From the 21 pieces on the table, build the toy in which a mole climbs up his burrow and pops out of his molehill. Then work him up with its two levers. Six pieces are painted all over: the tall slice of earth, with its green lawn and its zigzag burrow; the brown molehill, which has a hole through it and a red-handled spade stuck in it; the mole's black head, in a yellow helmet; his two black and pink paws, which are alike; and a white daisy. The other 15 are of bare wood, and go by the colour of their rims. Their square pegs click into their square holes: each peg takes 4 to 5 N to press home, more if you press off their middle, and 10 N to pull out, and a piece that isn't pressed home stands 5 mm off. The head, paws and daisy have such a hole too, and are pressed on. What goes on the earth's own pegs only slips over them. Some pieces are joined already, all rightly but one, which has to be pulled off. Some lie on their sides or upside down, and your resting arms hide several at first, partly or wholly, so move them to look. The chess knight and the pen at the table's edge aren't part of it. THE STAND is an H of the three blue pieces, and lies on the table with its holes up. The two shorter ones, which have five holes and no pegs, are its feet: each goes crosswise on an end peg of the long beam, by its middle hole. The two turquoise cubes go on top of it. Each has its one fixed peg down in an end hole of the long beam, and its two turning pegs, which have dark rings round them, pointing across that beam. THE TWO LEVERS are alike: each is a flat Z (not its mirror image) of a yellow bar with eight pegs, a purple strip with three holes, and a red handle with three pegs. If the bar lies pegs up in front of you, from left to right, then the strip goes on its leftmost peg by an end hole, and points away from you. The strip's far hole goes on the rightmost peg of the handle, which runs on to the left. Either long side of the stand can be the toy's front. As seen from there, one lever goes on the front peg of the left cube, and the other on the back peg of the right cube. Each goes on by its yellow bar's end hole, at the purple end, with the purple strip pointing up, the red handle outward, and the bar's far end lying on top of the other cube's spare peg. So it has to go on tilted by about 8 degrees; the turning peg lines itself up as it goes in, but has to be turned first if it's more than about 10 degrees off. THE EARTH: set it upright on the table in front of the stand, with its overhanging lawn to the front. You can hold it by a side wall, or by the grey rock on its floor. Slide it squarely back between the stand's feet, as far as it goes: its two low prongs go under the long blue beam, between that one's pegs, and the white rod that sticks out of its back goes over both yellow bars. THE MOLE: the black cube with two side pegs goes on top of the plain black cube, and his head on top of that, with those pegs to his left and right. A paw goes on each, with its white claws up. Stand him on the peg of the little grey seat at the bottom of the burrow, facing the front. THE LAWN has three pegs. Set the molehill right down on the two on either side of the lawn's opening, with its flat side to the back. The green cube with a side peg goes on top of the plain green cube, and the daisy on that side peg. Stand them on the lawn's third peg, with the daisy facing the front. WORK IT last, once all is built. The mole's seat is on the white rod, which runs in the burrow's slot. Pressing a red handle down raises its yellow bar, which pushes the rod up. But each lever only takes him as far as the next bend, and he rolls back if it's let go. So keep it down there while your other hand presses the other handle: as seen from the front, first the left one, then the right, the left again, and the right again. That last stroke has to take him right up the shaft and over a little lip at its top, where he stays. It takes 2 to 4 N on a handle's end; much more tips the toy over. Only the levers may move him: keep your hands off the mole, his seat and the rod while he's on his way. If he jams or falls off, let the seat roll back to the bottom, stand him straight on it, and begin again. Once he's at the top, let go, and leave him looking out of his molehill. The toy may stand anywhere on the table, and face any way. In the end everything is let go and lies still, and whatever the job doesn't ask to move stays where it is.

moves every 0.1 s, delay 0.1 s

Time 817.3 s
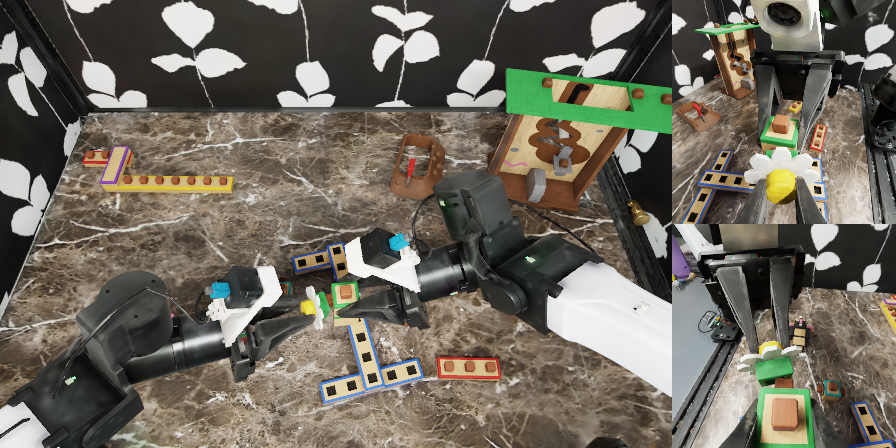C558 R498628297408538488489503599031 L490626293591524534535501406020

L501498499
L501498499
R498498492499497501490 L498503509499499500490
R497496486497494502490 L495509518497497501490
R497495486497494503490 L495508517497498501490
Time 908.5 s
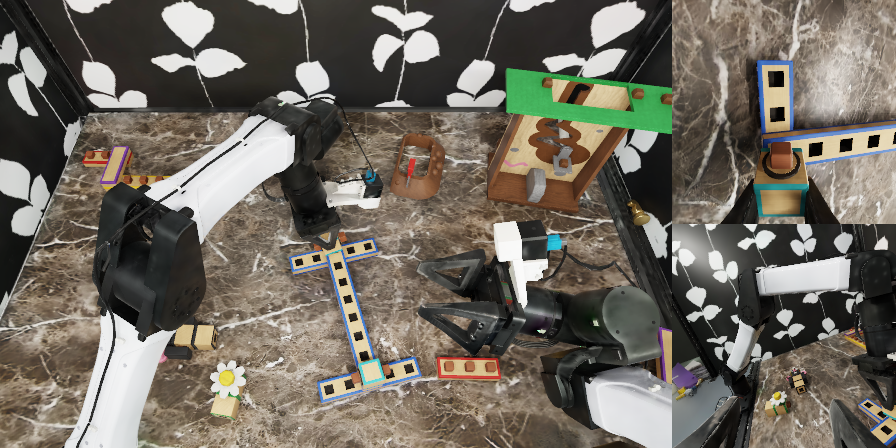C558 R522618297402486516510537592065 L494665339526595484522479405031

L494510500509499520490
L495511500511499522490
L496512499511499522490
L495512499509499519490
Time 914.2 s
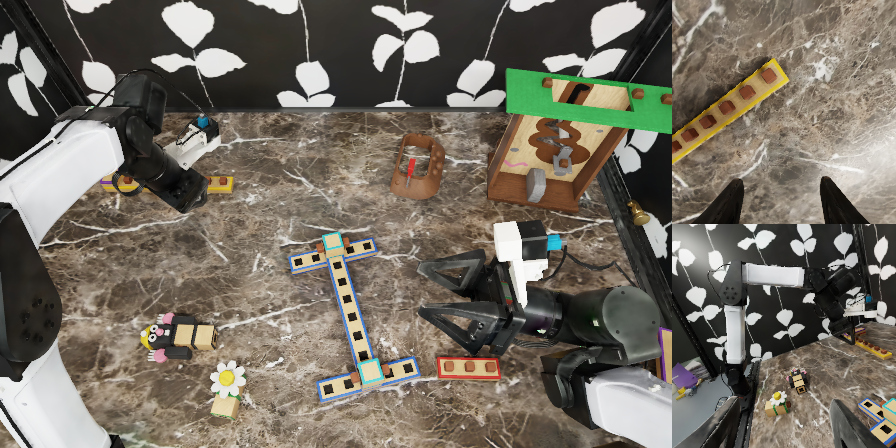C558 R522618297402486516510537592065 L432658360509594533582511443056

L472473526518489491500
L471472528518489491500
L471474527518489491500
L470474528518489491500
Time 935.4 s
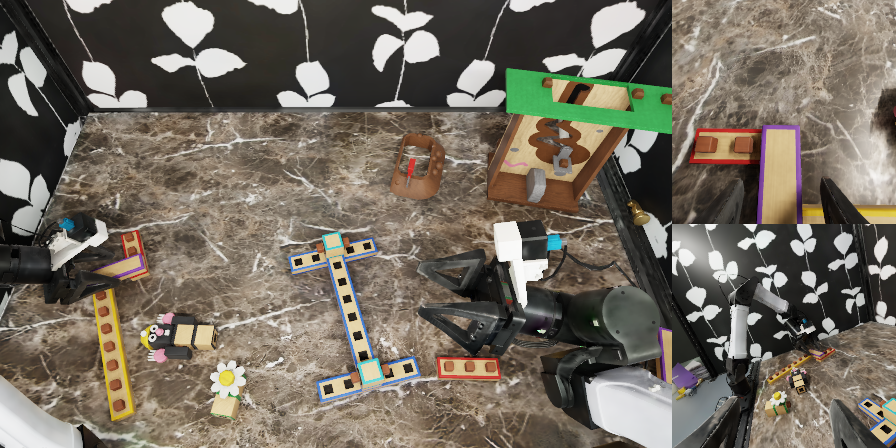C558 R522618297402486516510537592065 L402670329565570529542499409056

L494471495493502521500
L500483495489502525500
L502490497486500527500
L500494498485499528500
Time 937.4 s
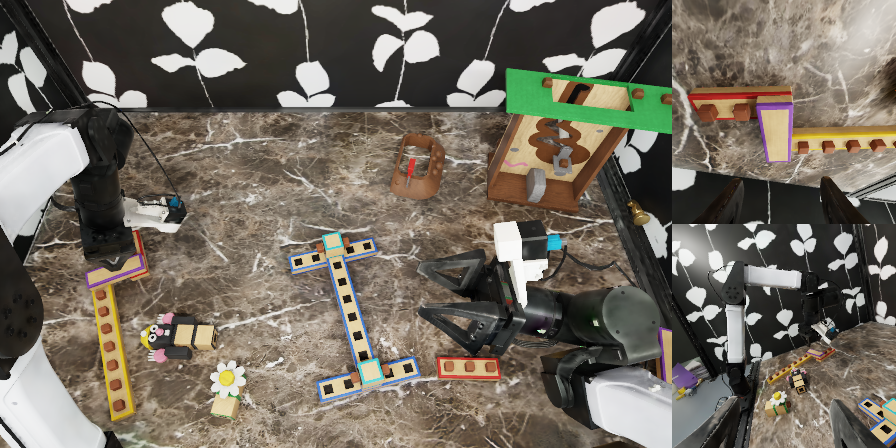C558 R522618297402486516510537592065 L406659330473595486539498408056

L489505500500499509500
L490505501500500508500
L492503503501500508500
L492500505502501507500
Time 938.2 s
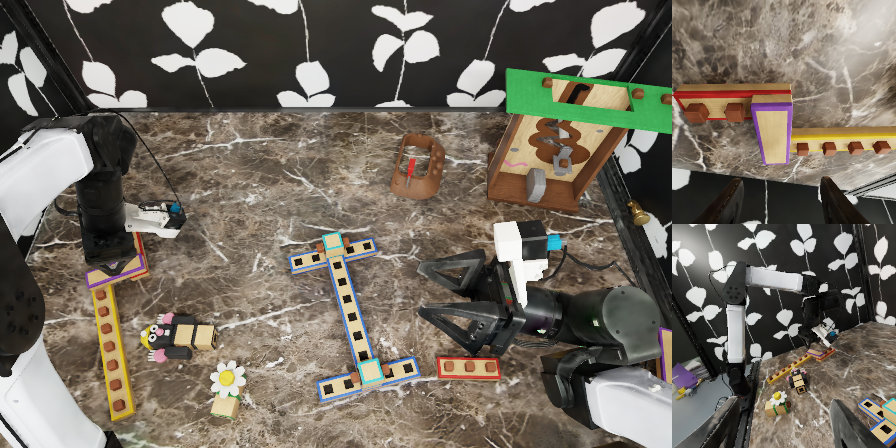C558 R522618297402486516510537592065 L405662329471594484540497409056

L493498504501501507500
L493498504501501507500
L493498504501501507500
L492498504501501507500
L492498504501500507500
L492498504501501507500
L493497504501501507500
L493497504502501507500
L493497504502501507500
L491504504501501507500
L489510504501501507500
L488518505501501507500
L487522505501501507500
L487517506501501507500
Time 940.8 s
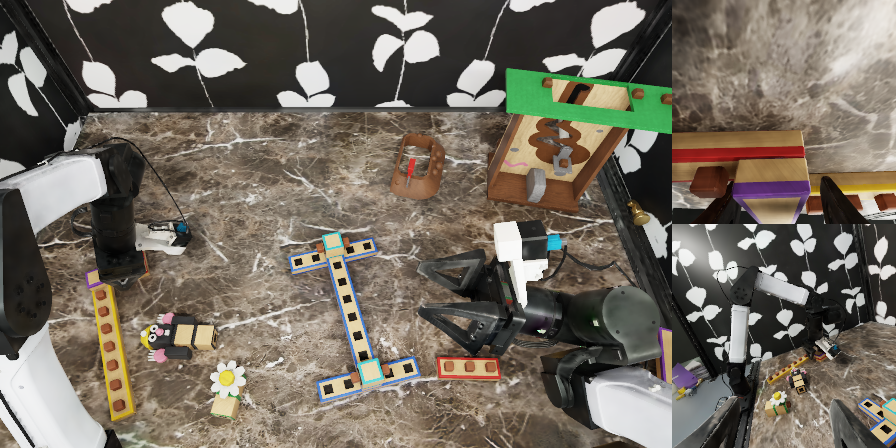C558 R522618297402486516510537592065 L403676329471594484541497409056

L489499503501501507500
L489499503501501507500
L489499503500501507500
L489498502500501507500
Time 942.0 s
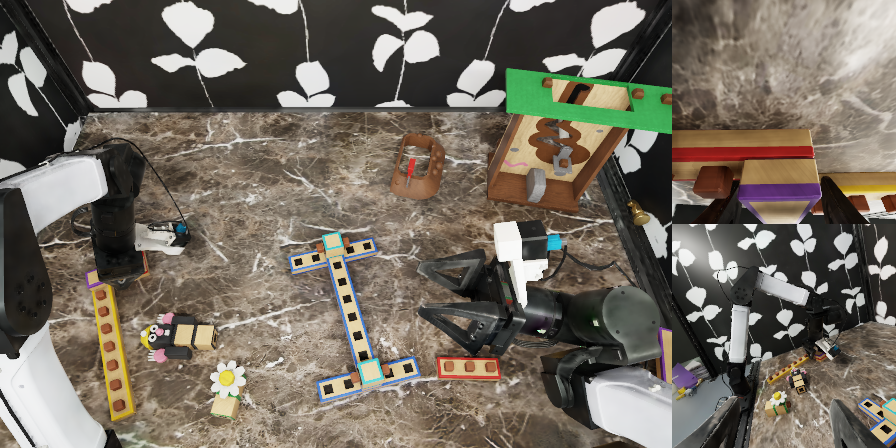C558 R522618297402486516510537592065 L402676329468593485540499409056

L496499501
L498500501
L498500501
hold
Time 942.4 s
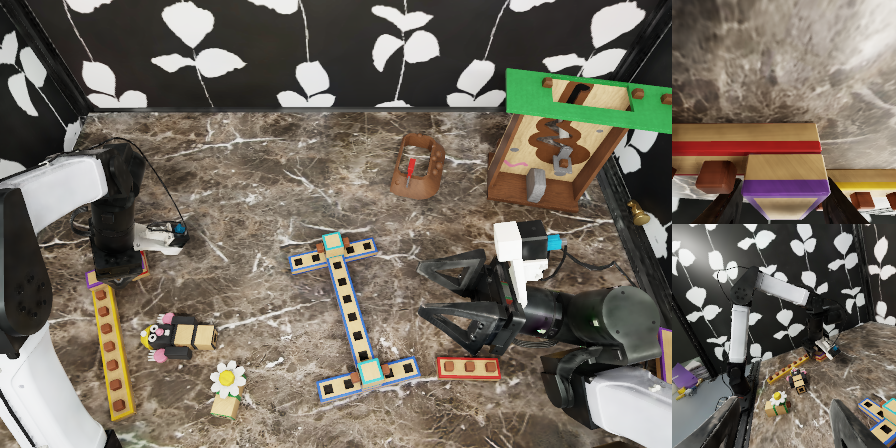C558 R522618297402486516510537592065 L401676329466593485540500408056

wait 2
R499503503501500498492 L499500501500500501460
R497505506501501497492 L499500501500500501460
R495509513503501493495 L499500501500500500462
R493511518505501491500 L499500501500500500470
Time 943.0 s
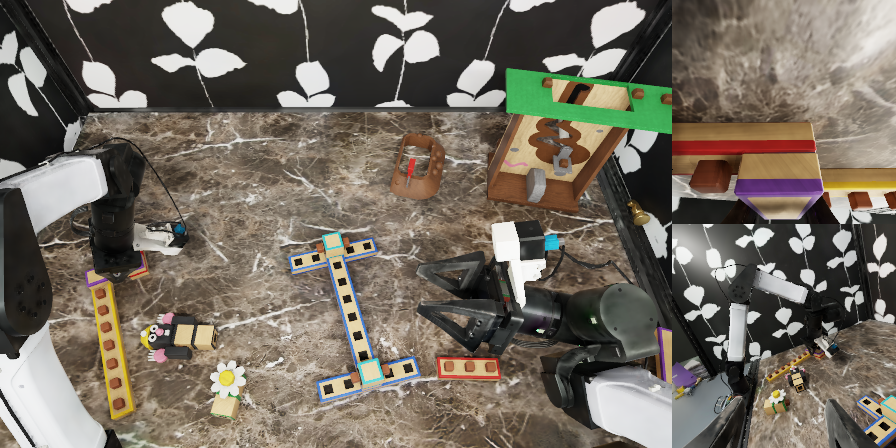C558 R522620298402488517511537592058 L400676329465593485540500408031

R492515525506501488500 L499500501500500500470
R490521527506500486500 L499500501500500500470
R489527528505499484500 L499492501
R488530527505497483500 L499484501
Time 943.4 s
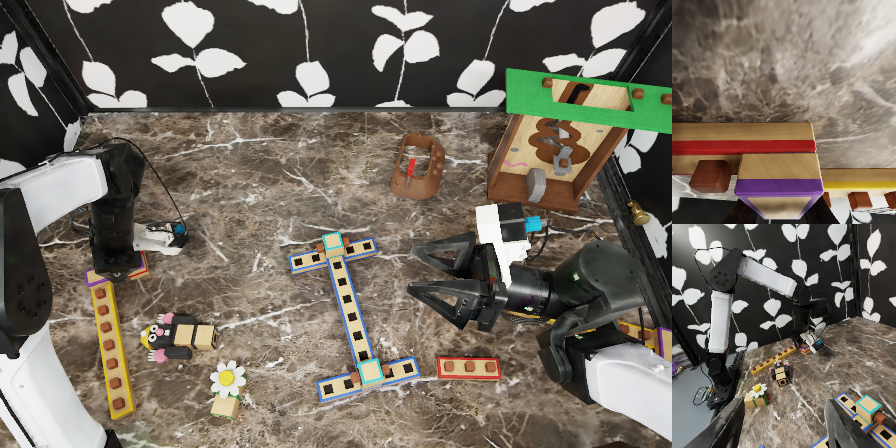C558 R520622305402497518516529594058 L400676329465593485540500408031

R489530526506495483500 L500469500501501499490
R489530525506494483500 L501455500501501497490
R492525516504495487500 L502456499501501496490
R492525513504493488500 L507449498503502490490
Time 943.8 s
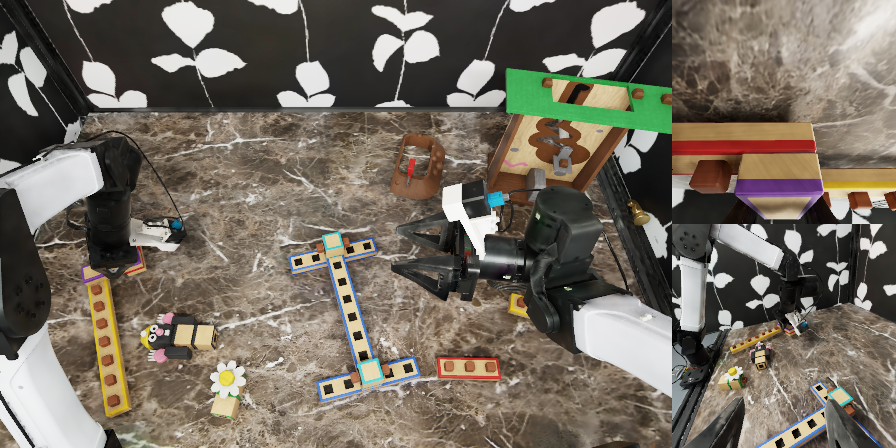C558 R517628316402511516518520596058 L400671330466593485539499408031

R491525514504492488500 L513447496503503485490
R491520514504492490500 L514453494503504485490
R491521514504490490500 L523453495504505482490
R491522514505489490500 L531455494504506479490
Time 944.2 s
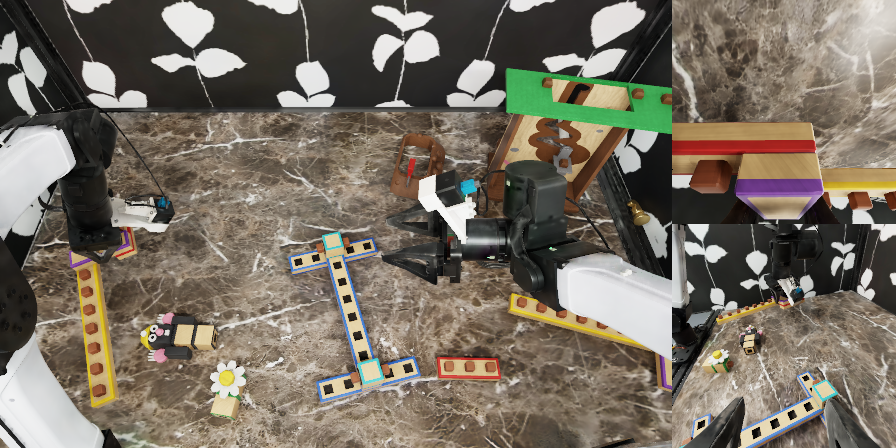C558 R514634322403521511515514598058 L401660331474596489538499407031

R492519511503490492500 L529462495503505481490
R492520509503489492500 L535463496504504480490
R492521508502487492500 L540464495504505478490
R492517509502488494500 L538467495504504480490
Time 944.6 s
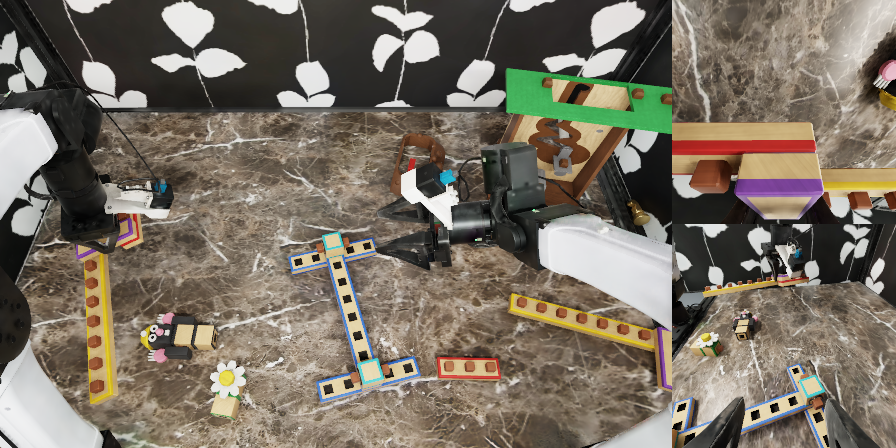C558 R512638328404529505507508599058 L408652331490599492533496406031

R493519508501488495500 L544467496505505480490
R493520505501487495500 L549468497506505478490
R493517505500488496500 L548470497506505480490
R493517505500487497500 L553471499507505479490
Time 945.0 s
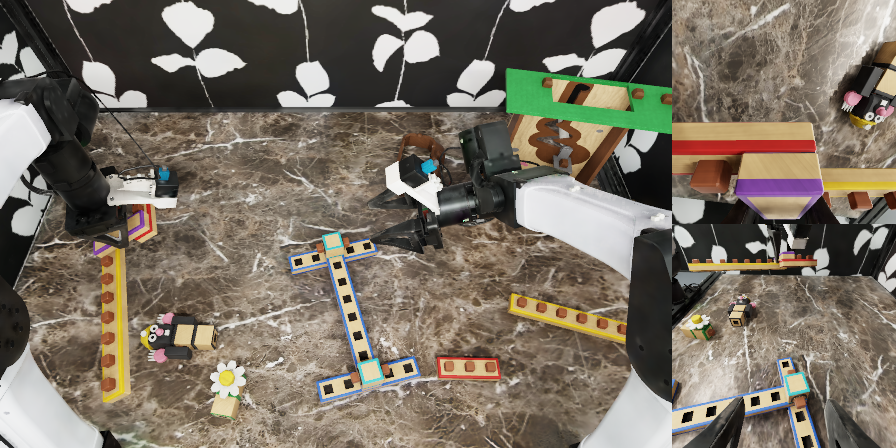C558 R510643335406535497498502600058 L417647331506600494530492405031

R493517503499487497500 L555472499507504478490
R493515502499488498500 L552474500507504479490
R493515500498488499500 L554476500507504477490
R494515499497488499500 L557479501507503476490
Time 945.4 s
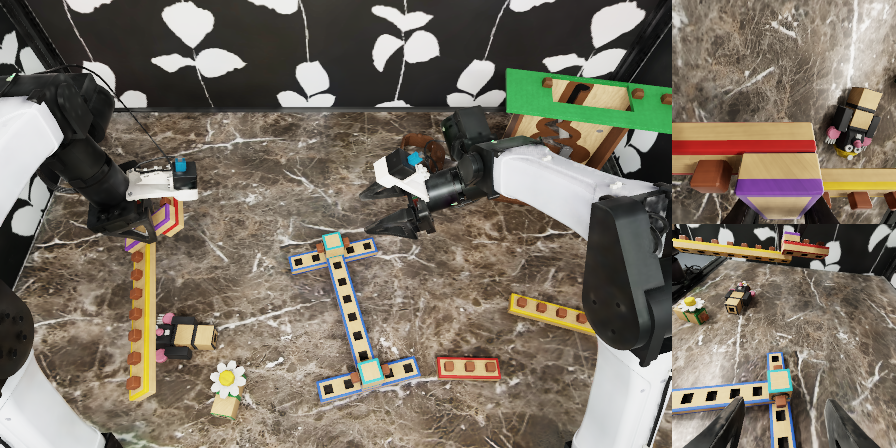C558 R508647341408538490488498599058 L429644332521598496523491403031

R494513499496489500500 L552481501507503478490
R492517494495491500500 L555485501507503476490
R490520489494493500500 L556487502508503474490
R490517488494495501500 L549486502507502477490
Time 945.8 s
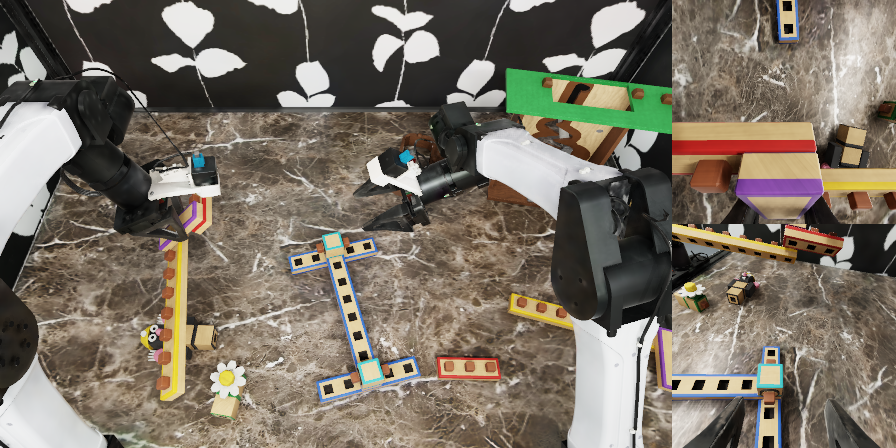C558 R507651344410540483479496598058 L441644332537593498518490402031

R490514491495496501500 L551488504508503475490
R492511493495498501500 L554489506509503473490
R494508495496498501500 L554495505510504469490
R495507495496499501500 L553497506510505467490
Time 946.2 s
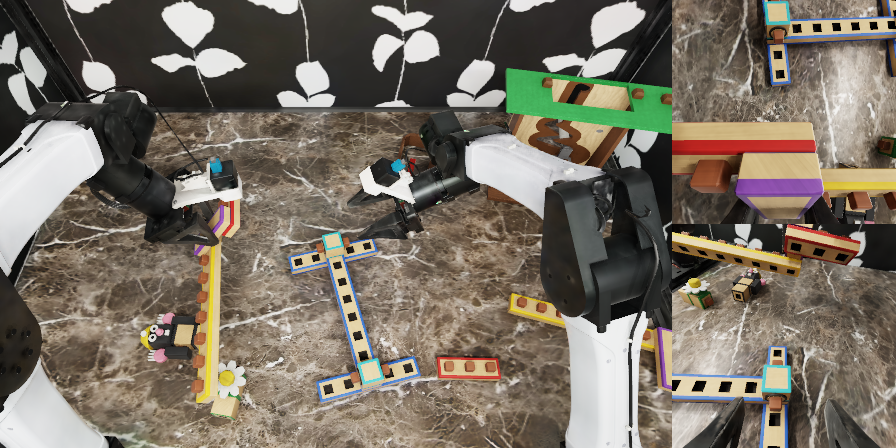C558 R505654342411540480476497597058 L453648332553585498513490401031

R496507495495499501500 L547499508512505466490
R496507495495499501500 L542501510512505466490
R497507494495499501500 L545502512511505472490
R497507494495499501500 L546500514509504478490
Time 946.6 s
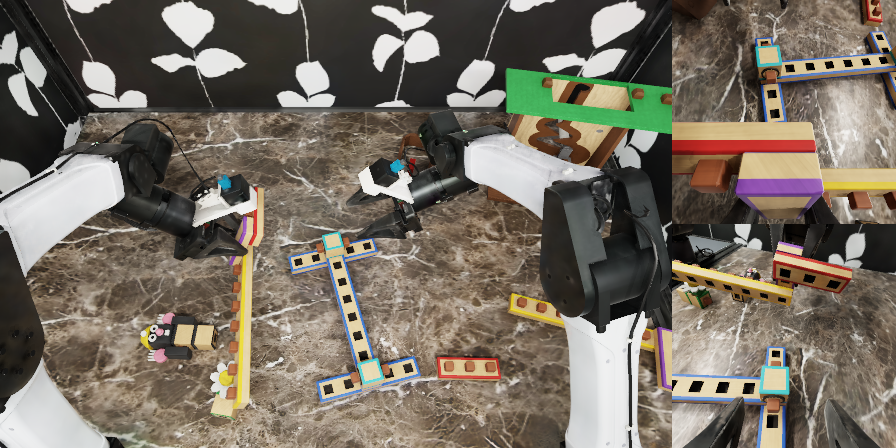C558 R504654342411540480476496597058 L462655332571570501509492401031

R497507494494499501500 L545496514507503483490
R497507494494499501500 L537491511505502486490
R497507493494499501500 L531491509503501488490
R497507493494499501500 L526491507501501490490
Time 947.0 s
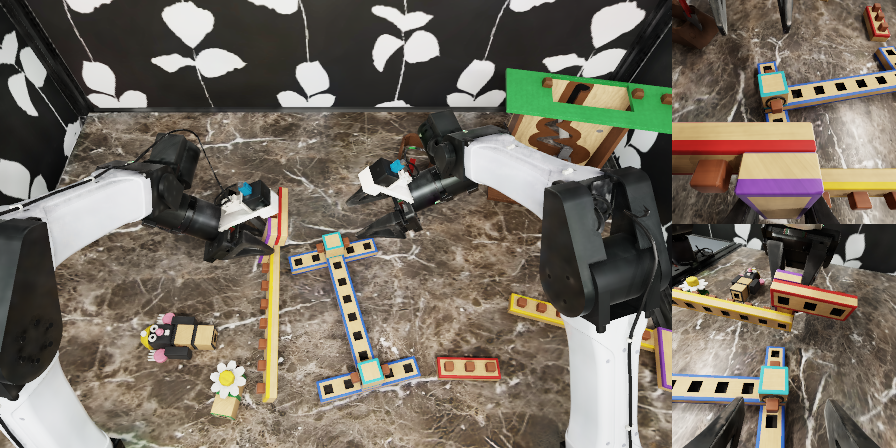C558 R504654342411540480476496597058 L472659335577564503506497400031

R497507494494499501500 L525492504500501491490
R497507494494499501500 L524492502500501491490
R497507493494499501500 L522490502500501491490
R497507493494499501500 L520490501500502492490
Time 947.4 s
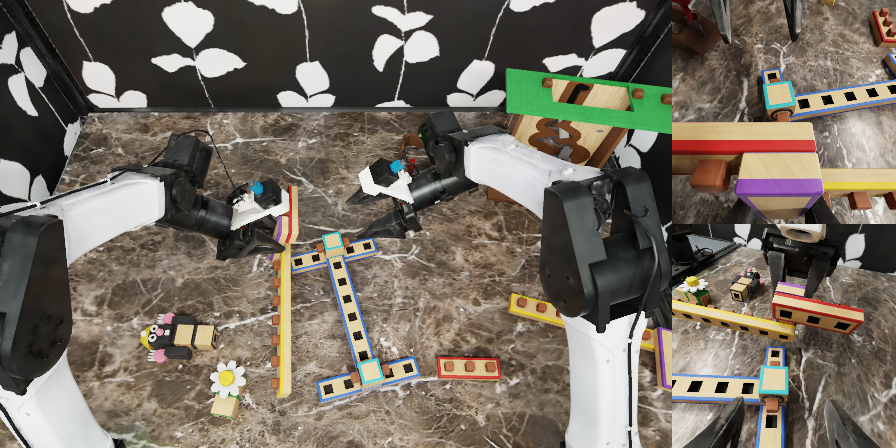C558 R504654342411540480476496597058 L476660336578562504506498400031

R497507493494499501500 L519491500500502492490
R497507493494499501500 L520491500500502492490
R497507493494499501500 L519490500500502493490
R497506494494499501500 L516490499500502493490
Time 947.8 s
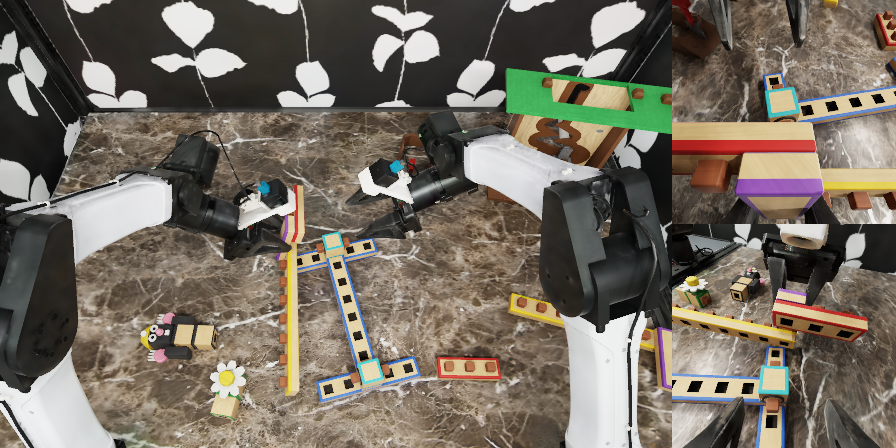C558 R504655342411540480476496597058 L478661337579562504507498400031

R498503494495499501500 L514490499500502493490
R499499496496500501500 L512489499500502493490
R500496497497500502500 L511489498500502493490
R500496497497500502500 L511489498500502493490
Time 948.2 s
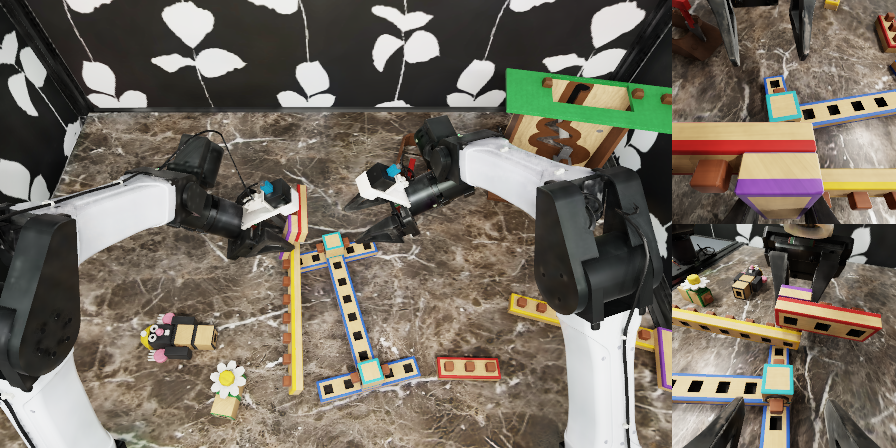C558 R504657342411540478476499597058 L479661337579562504507498400031

R500496497498500502500 L511489498500502493490
R499496497497500502500 L511489497500502493490
R500496497497500502500 L511489497500502494490
R500496497498500502500 L511489497499503494490
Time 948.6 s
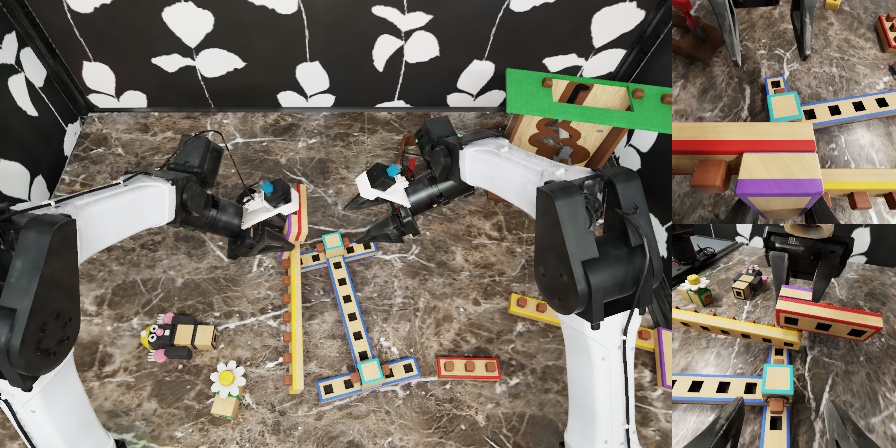C558 R504657342411540478476499597058 L479661338579561504507498400031

R499496497 L511489497499503494490
R499496497 L511489497500503494490
R500496497 L511488497500503493490
R500496497 L511487498500503493490
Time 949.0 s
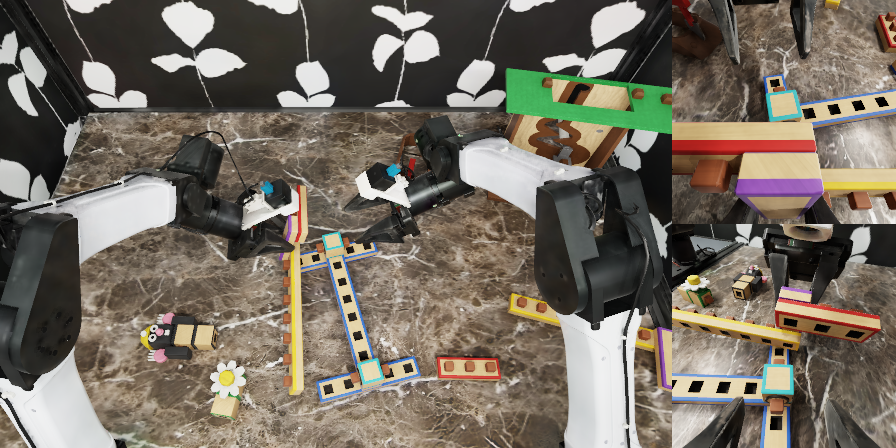C558 R504657341411540478476499597058 L479662337579562504507498400031

R500496497 L511487498500503493490
R496501495 L511487498500503493490
R492506494 L511487498500503493490
R487513493499499501500 L511487498500503493490
R484513495 L511487498501502494490
R487511498 L509489499501502495490
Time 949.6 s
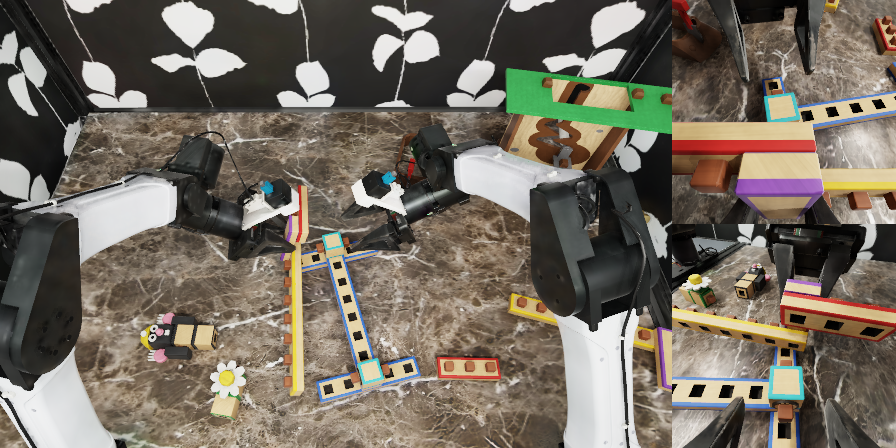C558 R502660339411540477475501597058 L480661337580560503506497400031

R490513500 L506491501501501496490
R492512502 L504492502501500497490
R493512502 L503492503
R493510501 L503493503
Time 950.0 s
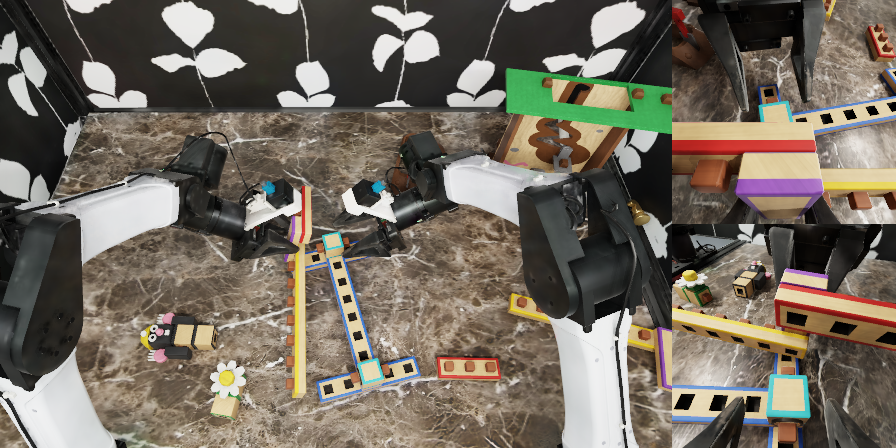C558 R498663338411539476475501597058 L481661336581559502505496400031

R494509501 L503493503
R494508501 L503493503
R495509500 L503493503
R496508500 L503493503502500498490
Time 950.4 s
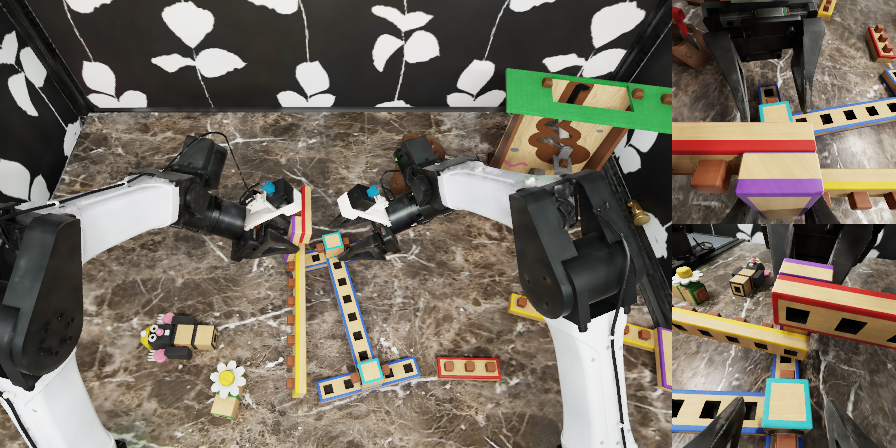C558 R497665338411539476475500597058 L481661336581558502505496400031

R497507501 L502493503
R497506501 L502494502
R498505501 L502494502
R499504501 L501494502
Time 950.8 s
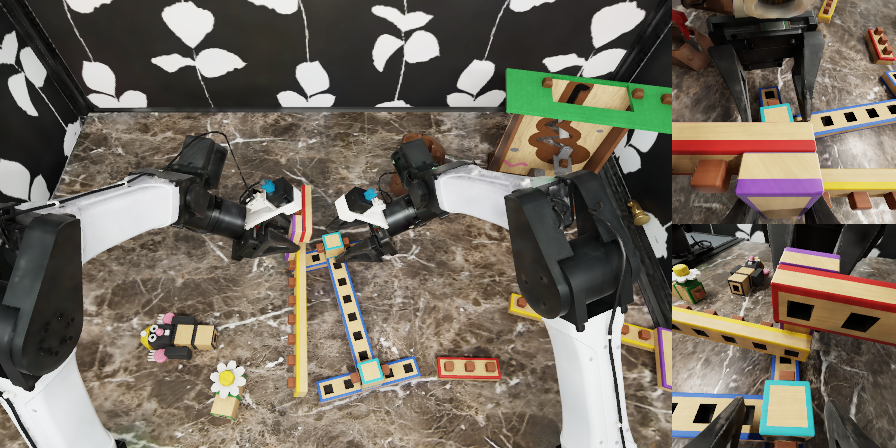C558 R496667338411539477475500597058 L482660336582558502505496400031

R499504501 L501494502
R500504501 L501495502
R500504501 L501495502
R500503501 L501495502
R500503501 L501495502
R500503501 L501495502
R500503501 L501495502
R500503501 L501495501
R500503500 L501496501
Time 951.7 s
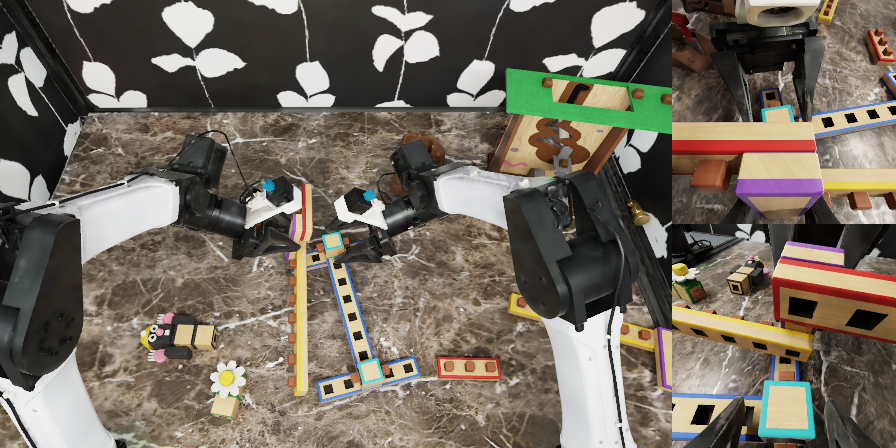C558 R495667338411539477475500597058 L482660337582557502505496400031

L500497500
L500497500
L500497500
L501497500
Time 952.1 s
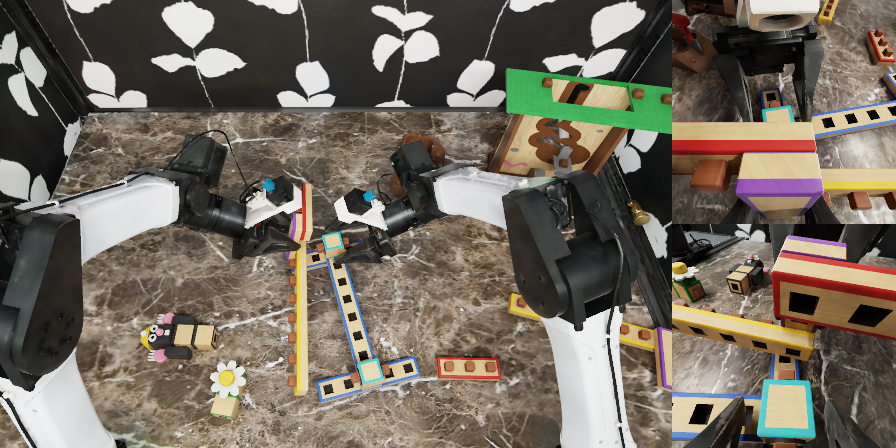C558 R495668338411538477475500597058 L482660337582557502505496400031

L500497500
L500497500
L500497500
L500497500
L500497500
L500497500
R500500501500500499460 L500497500
R500500501500500500460 L500497500
R500499501500500500461 L500497500
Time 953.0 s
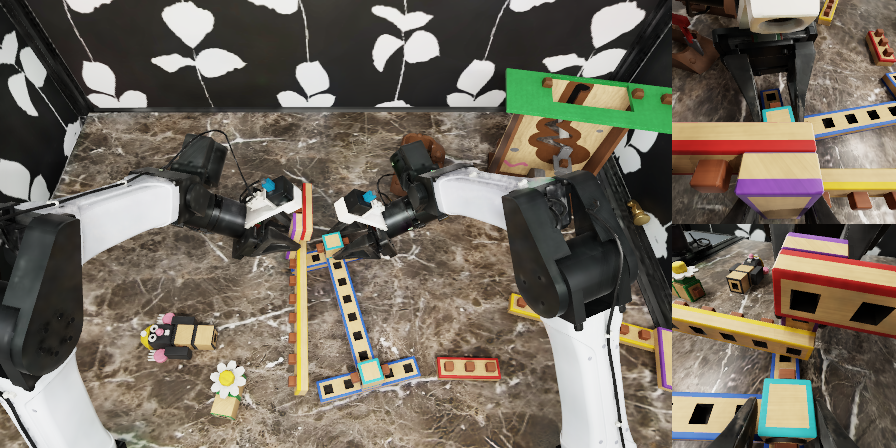C558 R495668338411539477475500597035 L482660337582557502505496400031

R500499500500500500471 L500497500
R500499500500500500471 L500498500
R500499500500500500471
hold
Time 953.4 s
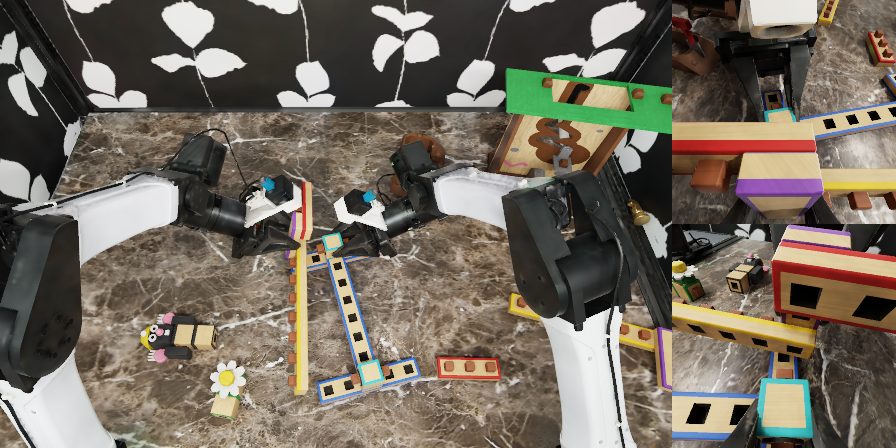C558 R495668338411539477475500597031 L482659337582557503505497400031

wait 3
L505500500499501499490
L509500501498501498490
L512500501497501498490
L509504500497500499490
L507507500497500500490
